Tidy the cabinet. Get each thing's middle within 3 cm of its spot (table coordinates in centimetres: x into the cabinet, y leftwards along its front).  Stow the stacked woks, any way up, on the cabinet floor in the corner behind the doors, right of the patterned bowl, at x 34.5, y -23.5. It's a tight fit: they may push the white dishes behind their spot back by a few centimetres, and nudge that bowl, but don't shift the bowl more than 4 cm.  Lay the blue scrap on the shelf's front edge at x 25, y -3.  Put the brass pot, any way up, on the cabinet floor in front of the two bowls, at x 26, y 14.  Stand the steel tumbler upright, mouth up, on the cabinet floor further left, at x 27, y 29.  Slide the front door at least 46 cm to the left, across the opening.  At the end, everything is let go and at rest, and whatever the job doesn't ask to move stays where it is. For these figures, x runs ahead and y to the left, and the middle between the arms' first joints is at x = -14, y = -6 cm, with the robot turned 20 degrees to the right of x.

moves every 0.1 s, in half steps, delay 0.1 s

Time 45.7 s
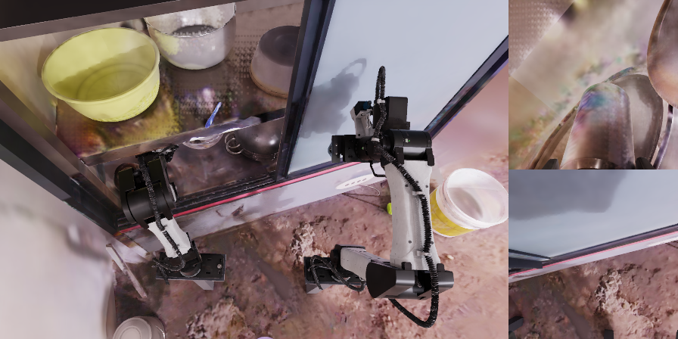C560 R561658358482582555598512514092 L419682395471491595562574526045

R329498486537464552493 L513478470486496546500
R325492484537462556500 L516482470484500549500
R323486487535464560495 L524490461481508550500
R324480490530464563500 L533496455476514549500
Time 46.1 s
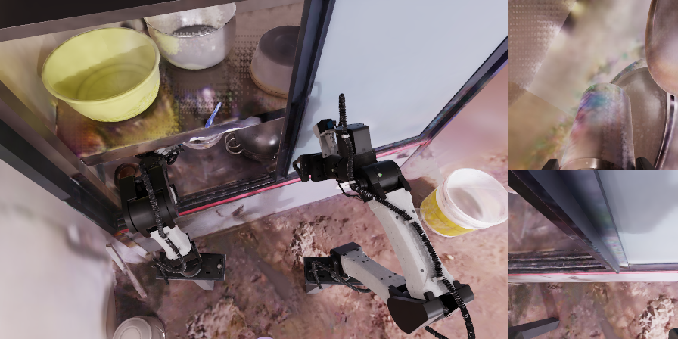C560 R534664352453568556587529539084 L420680392472492596545587520045

R327482499520470567500 L542504441475522536500
R332482510512476568500 L549506434477528528500
R338482519502482569495 L555518429478532512500
R343482522494484570495 L560530429478534500500
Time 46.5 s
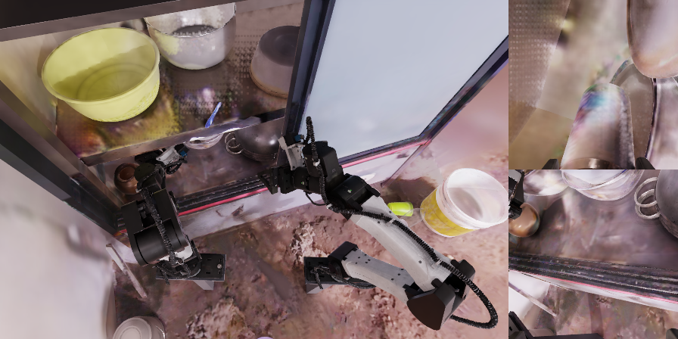C560 R509670349429552547570548552080 L425678383481497598533594509045

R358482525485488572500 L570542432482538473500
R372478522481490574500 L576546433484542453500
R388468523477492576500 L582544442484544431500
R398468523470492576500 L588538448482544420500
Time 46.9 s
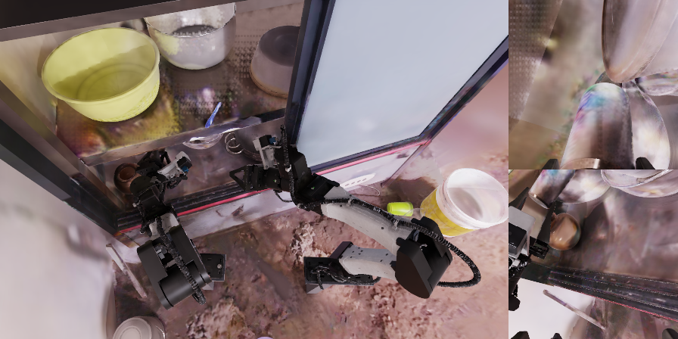C560 R489678353416539538554572545078 L433680373496503600546589499039

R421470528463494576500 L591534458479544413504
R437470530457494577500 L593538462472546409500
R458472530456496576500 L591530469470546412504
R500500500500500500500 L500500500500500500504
